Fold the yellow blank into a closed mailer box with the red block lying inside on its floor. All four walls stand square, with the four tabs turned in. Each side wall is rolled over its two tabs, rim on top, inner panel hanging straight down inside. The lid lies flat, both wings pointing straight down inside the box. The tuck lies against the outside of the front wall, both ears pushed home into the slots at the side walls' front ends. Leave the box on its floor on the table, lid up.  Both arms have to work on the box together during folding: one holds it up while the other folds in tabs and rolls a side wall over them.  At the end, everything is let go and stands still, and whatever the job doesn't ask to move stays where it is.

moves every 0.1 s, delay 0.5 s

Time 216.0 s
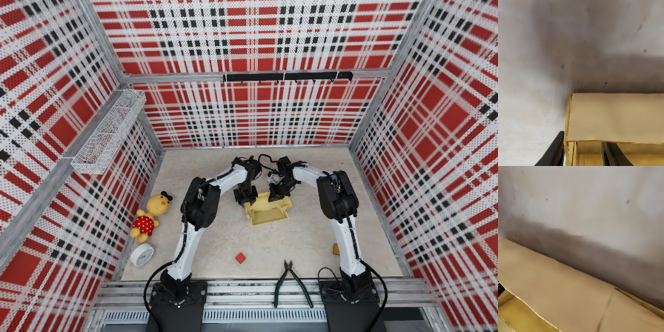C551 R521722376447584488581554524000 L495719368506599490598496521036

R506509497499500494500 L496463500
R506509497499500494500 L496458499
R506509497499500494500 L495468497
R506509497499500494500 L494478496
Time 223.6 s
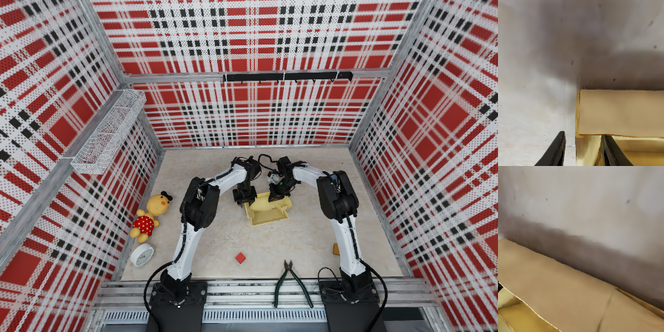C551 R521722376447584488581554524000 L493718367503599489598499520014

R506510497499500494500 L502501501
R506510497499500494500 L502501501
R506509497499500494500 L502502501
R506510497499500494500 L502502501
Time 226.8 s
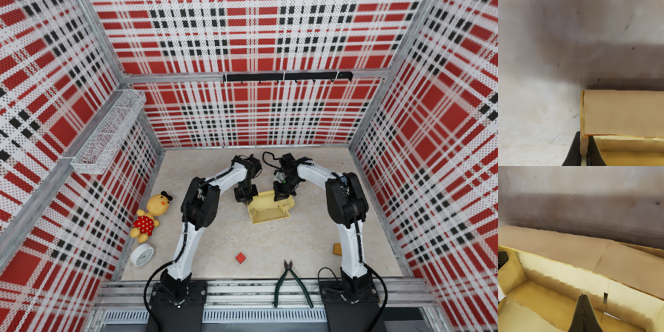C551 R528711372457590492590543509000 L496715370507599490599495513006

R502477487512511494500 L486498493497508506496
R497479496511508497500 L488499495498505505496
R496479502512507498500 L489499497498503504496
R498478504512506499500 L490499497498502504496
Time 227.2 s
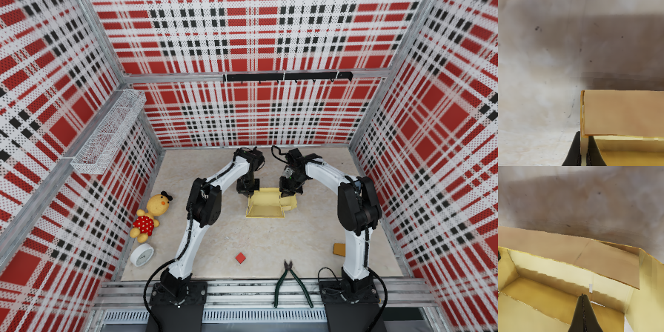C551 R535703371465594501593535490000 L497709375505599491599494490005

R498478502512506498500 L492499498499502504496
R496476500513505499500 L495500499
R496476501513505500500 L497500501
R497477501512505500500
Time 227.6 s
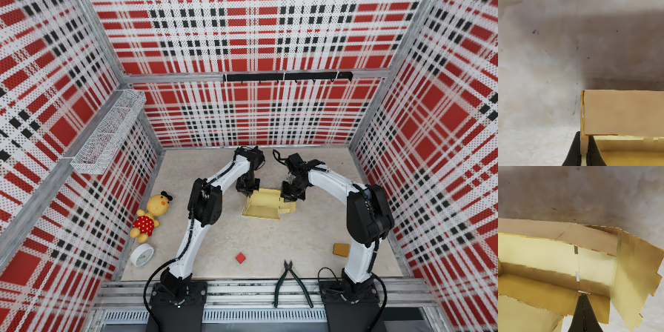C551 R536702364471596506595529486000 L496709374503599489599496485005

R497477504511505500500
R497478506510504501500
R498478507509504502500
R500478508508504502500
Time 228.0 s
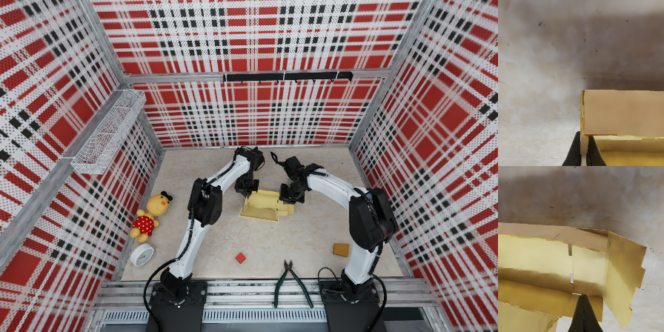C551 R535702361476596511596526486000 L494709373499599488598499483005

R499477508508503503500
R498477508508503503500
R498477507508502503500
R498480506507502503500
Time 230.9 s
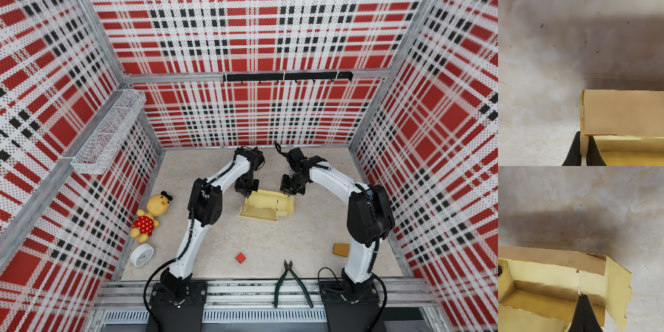C551 R538698376470595512593532481000 L494709373499599488598499482005

R495510487494496503500
R496514489496497503500
R497516490496498502500
R497518490497498502500
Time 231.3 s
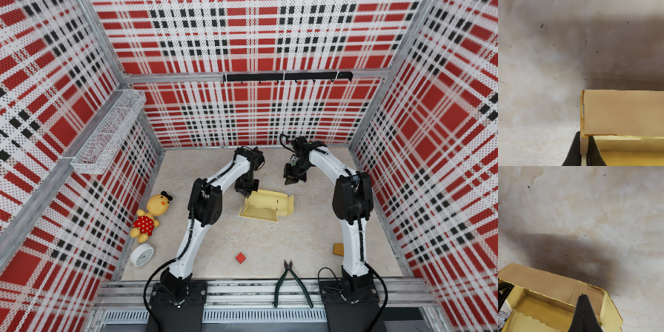C551 R540701386461592499591538484000 L494709373499599488598499482005

R496512494498498502500
R496511495499498502500
R495510495499498503500
R495513493499498502500
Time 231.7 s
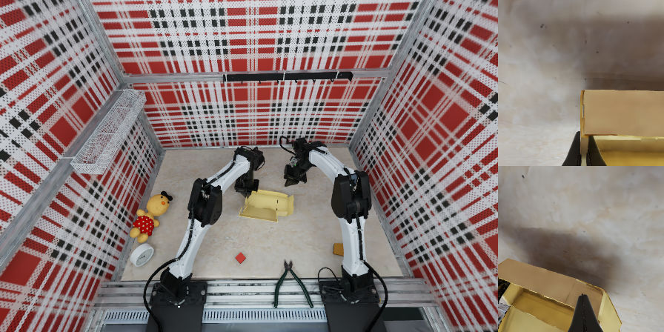C551 R540703384460592495591539484000 L494709373499599488598499482005

R495513493498498502500
R495510494499498502500
R495507495499498502500
R495506494499498502500
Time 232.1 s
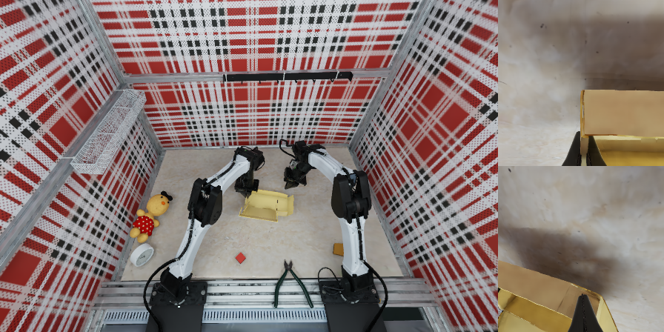C551 R540706383460592495591539484000 L494709373499599488598499482005

R495505494498498502500
R496504493498498502500
R496504493498498502500
R496504494
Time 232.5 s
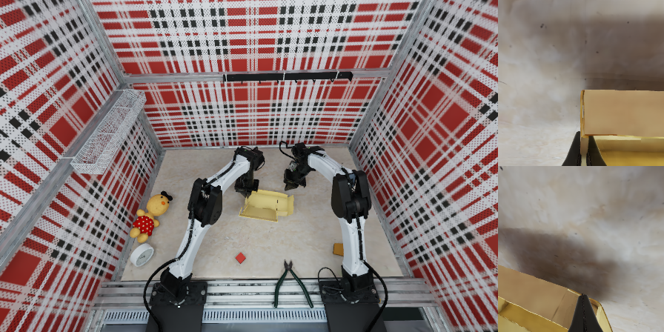C551 R540708383460591495591539484000 L494709373499599488598499482005

R497502496
R498500499
hold
hold
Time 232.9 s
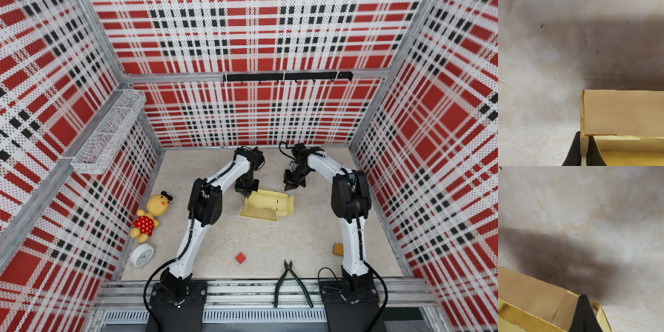C551 R539709382459591494591539484000 L494709373499599488598499482006

hold
R500500491500500501500
R499500482
R496498477
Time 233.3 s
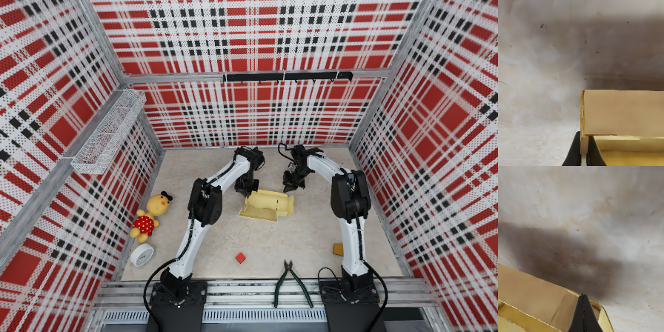C551 R538709381458591493590540485000 L494709373499599488598499482006

R492486483505501502500
R491480492506501503500
R490482496506502503500
R491485499504503502500
R491488498503503501500
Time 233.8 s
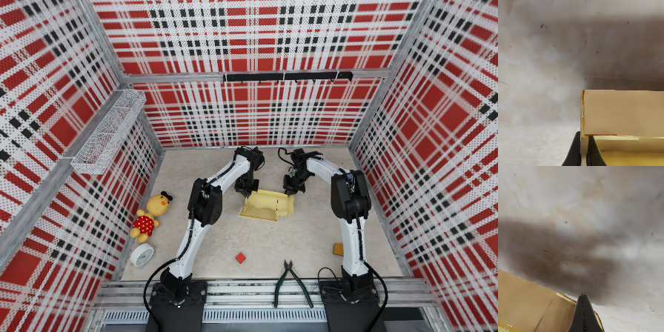C551 R539714375459590488591539484000 L494709373499599488598499482006

R492487500503502501500
R492486501505503501500
R492486501507504501500
R491485501508505500500
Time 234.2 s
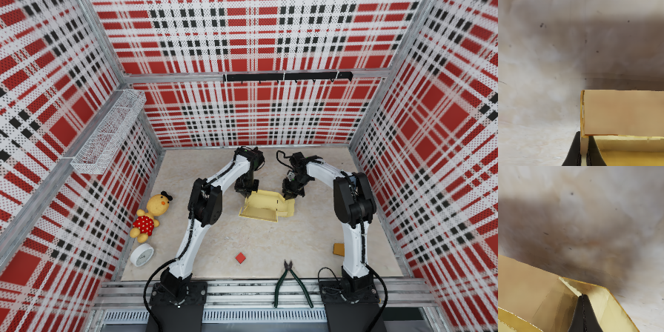C551 R536713372458590490590541486000 L494709373499599488598499482006

R492485504508504500500
R495486507507504500500
R499488508506504500500
R502488507505504499500
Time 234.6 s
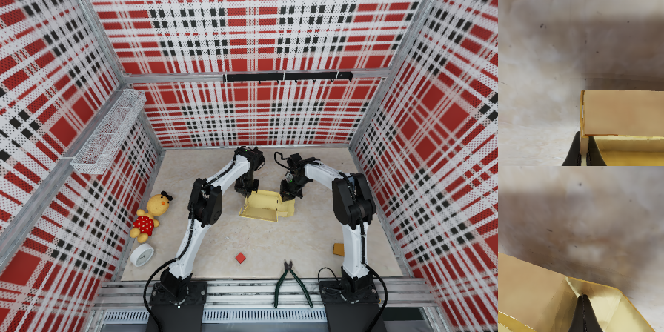C551 R534713370458590491590541486000 L494709373499599488598499482006

R502488506504503499500
R502487505504503499500
R502487505504502499500
R501488505504502499500
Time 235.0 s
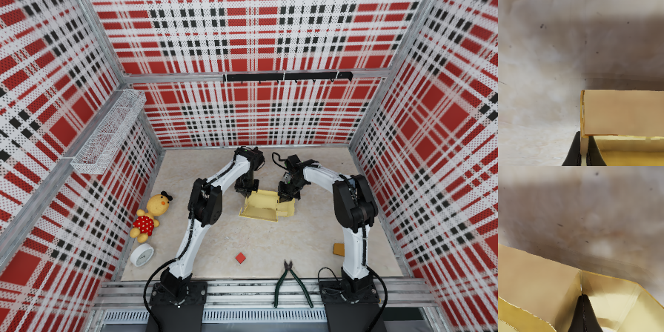C551 R531712369457590494590542486000 L494709373499599488598499483006

R501492503
R500497502
hold
hold
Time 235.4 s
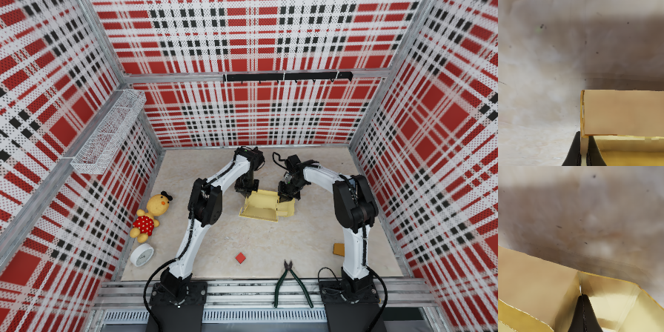C551 R532711370457590496590542485000 L494709373499599488598499483006

hold
hold
hold
R507485498
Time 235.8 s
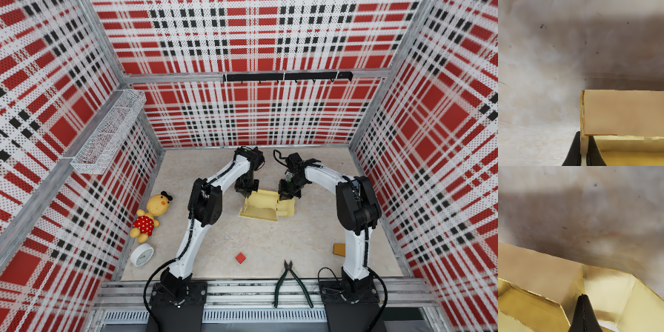C551 R532709371458591498590541485000 L494709373499599488598499483006

R513469496
R517465483505502501500
R518466472511504502500
R517479469510505501500
R509492469511506501500
R503502472513508501500
R500507473511507500500
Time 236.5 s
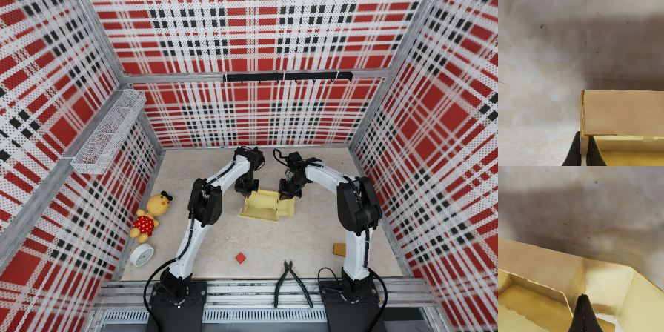C551 R533704370458591500590542485000 L494709373499599488598499483006

R497502474514508501500
R496499480516509502500
R498502479514509502500
R499501492510507501500
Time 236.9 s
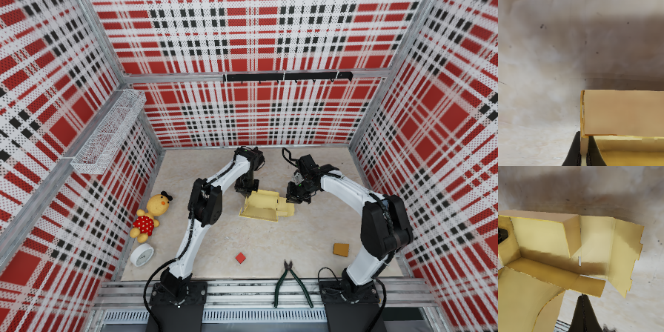C551 R538698354457590513589544486000 L494709373499599488598499483006

R500501505506506501500
R500512508503505500500
R500522503501503499500
R500523500
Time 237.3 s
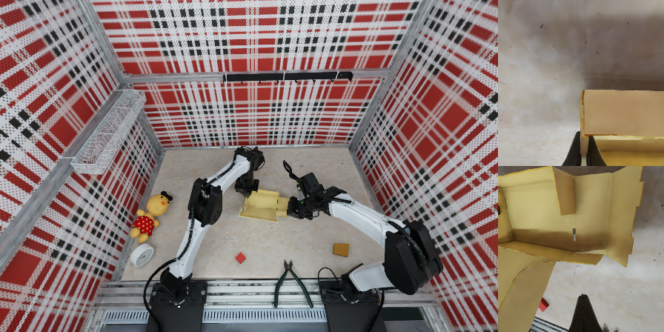C551 R537698343457587524587547488000 L494709373499599488598499483006

R498522503
R497519506
R497519506
R498516504
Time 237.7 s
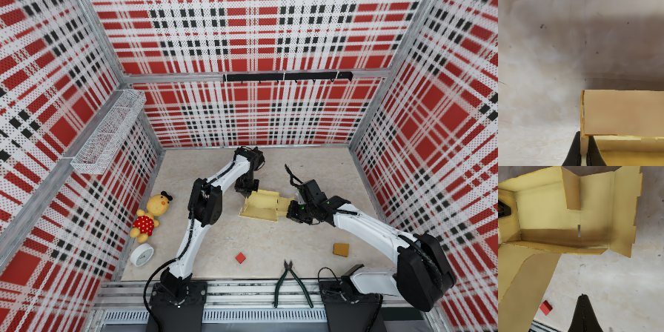C551 R536698344457585531586549486000 L494709373499599488598499483006

R499514504
R499514504
R499517503
R499518502
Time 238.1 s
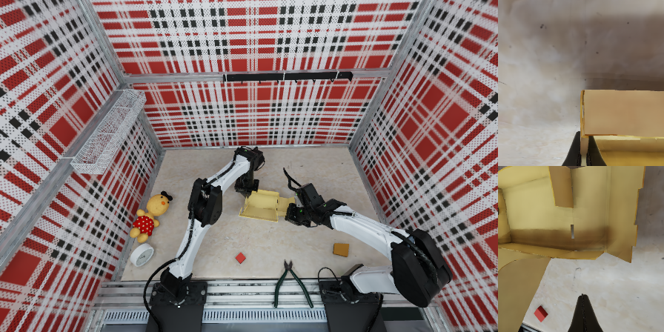C551 R535703344457585531586548486000 L494709373499599488598499483006

R499516502
R500513502
R501510502
R502510500
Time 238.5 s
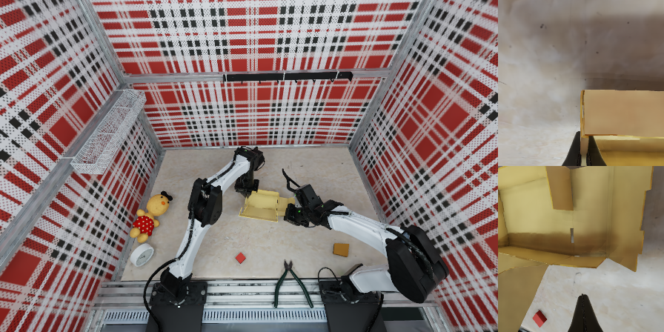C551 R534705345457585531586549486000 L494709373499599488598499483006

R502510500
R502510499
R502510499
R502509499
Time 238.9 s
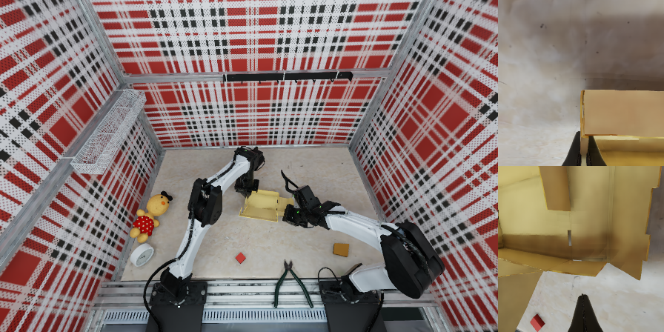C551 R534706346457584532586549486000 L494709373499599488598499483006

R501505500
hold
hold
hold
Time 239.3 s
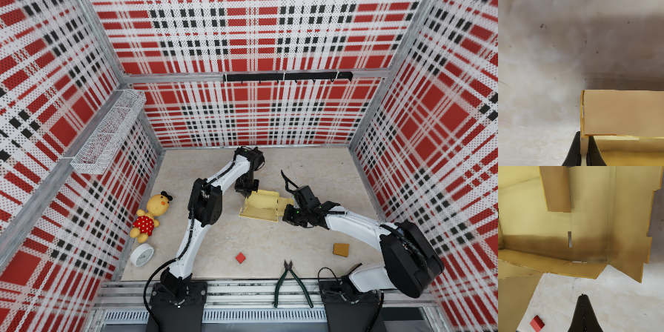C551 R534708345457585531586549486000 L494709373499599488598499483006

hold
hold
R499500510499499503500
R498500520497498505500
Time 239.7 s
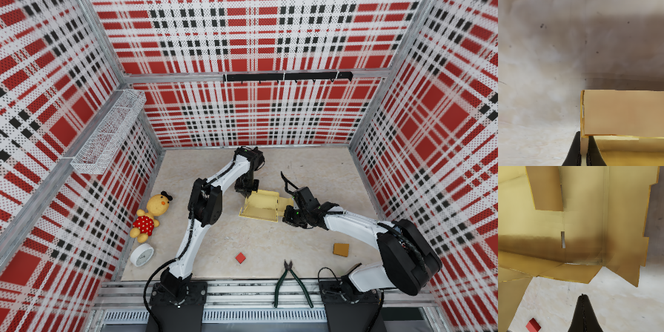C551 R534709346458585531586548486000 L494709373499599488598499483006

R497499519498498505500
R495492523498495507500
R493488522498493508500
R494489521497493508500
R493492515495492507500
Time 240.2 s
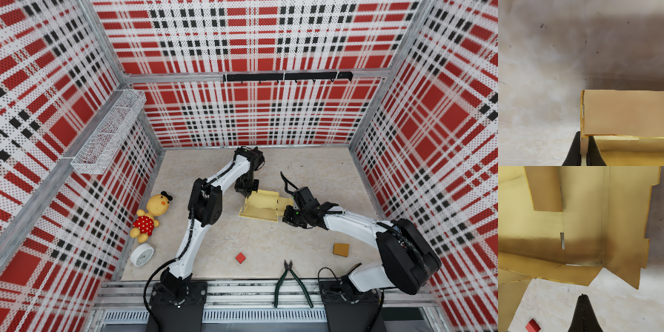C551 R535711346458586529586548484000 L494709373499599488598499483006

R491493508494492506500
R491493507494492506500
R493493505496493505500
R493493503495494504500
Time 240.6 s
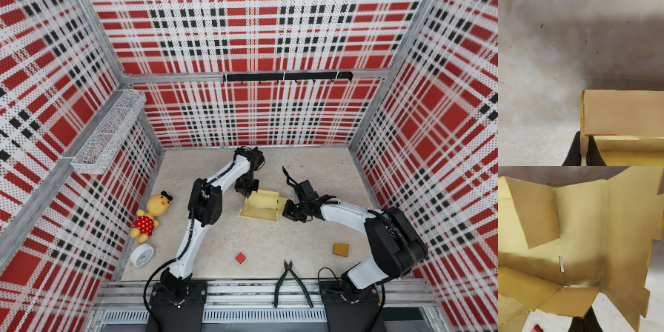C551 R534711354453585526584551483000 L494709373499599488598499483006

R492493503495494504500
R490493504494494503500
R492493503494494503500
R495494501496495503500
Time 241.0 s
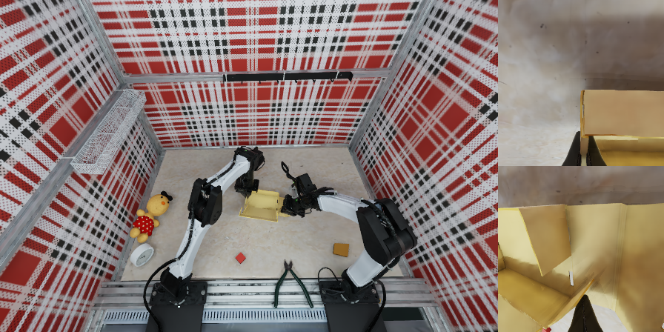C551 R533711357449584519583554485000 L494709373499599488598499483006

R497494499497496503500
R498494499498497503500
R499494500499498502500
R499494501
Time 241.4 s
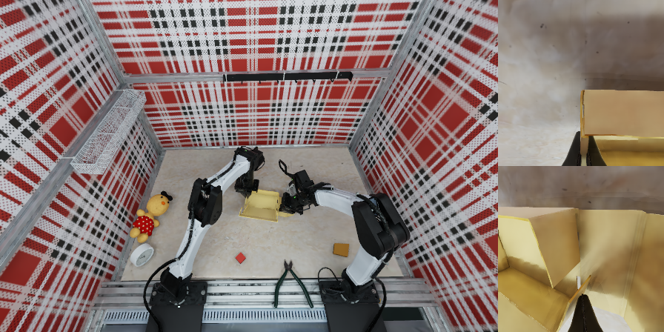C551 R530711358448584513583554485000 L494709373499599488598499483006

R499495502
R499497501
hold
hold
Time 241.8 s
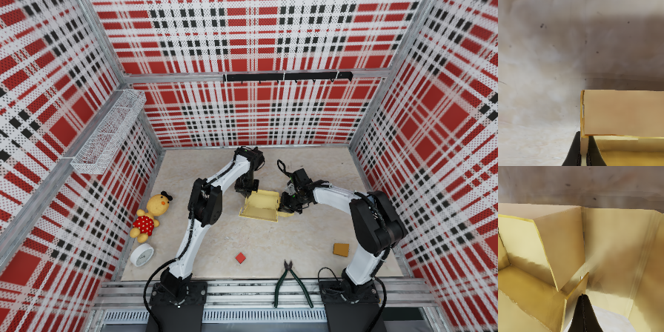C551 R530710358447584510583554486000 L494709373499599488598499483006

hold
hold
hold
R508484504
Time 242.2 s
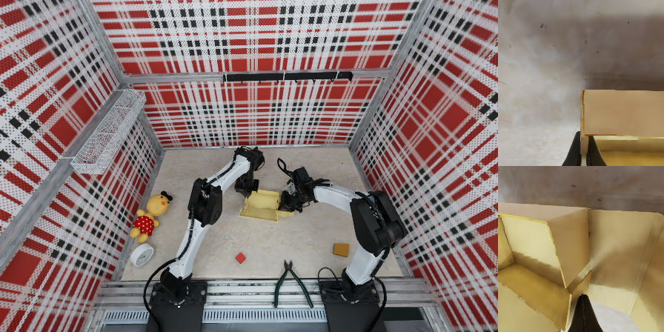C551 R530709358446583509582555487000 L494709373499599488598499483006

R516469507
R529468509500498507500
R537475505499496514500
R531485496498495514500
R528491494499492517500
R526495493499490520500
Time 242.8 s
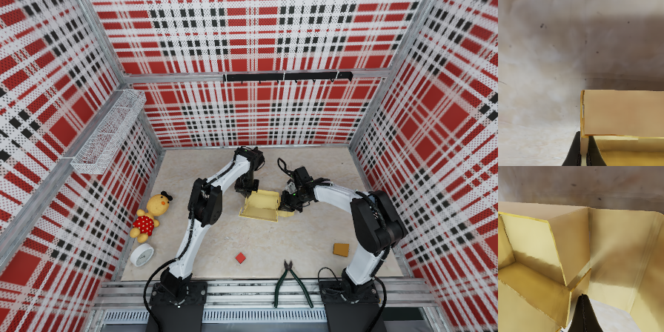C551 R531707360446583509582555486000 L494709373499599488598499483006

R519498494499491517500
R519510493499492518500
R514518490500490520500
R509517490500491518500
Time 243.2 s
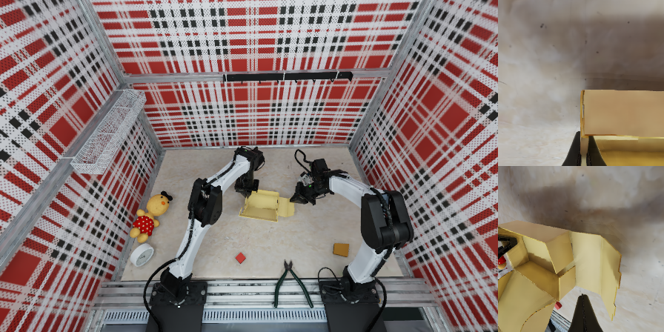C551 R544701364436577509575564485000 L494709373499599488598499483006

R501519492500494513500
R489515494502495508500
R483518496502496506500
R482524495501498504500
